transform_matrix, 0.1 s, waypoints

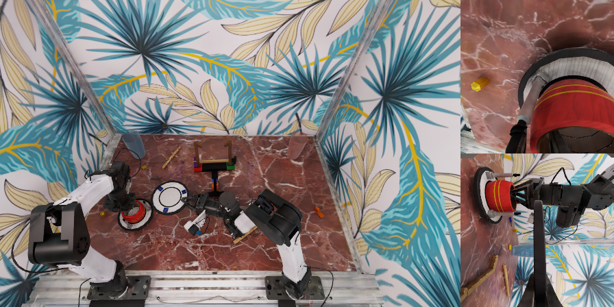R 271 99 145, 26 97 0, -1 0 100, 9. L 266 359 70, -1 20 -98, 6 -98 -20, 23. Camera -110 -60 911, 63 -2 -78, 0 -100 2
right matrix: -0.965 -0.010 0.260 0.271 0.260 0.000 0.966 0.099 -0.009 1.000 0.003 0.145; gripper: 0.009
left matrix: 0.998 0.063 -0.007 0.266 0.063 -0.977 0.204 0.359 0.005 -0.204 -0.979 0.070; gripper: 0.023

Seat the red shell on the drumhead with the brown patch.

right gripper: 0.000
left matrix: 0.998 0.058 -0.002 0.267 0.057 -0.978 0.202 0.359 0.010 -0.202 -0.979 0.114; gripper: 0.024
